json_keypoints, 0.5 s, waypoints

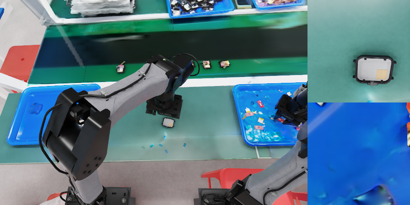R 276 -429 22, 1 0 -100, -61 -79 0, 29. L 273 -2 83, 1 0 -100, -20 -98 0, 62. Camera -3 0 702, 46 5 -89, 2 -100 -5
{"right": {"points": [275.2, -429.5, 142.3, 290.9, -409.9, 22.4, 260.9, -449.0, 22.3]}, "left": {"points": [272.6, -2.5, 202.9, 265.3, -42.3, 82.8, 281.3, 37.7, 83.0]}}

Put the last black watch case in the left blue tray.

{"right": {"points": [274.0, -415.6, 180.6, 292.3, -389.9, 60.6, 257.4, -441.7, 60.5]}, "left": {"points": [272.0, -15.8, 153.6, 263.4, -56.6, 33.8, 279.2, 24.1, 33.4]}}
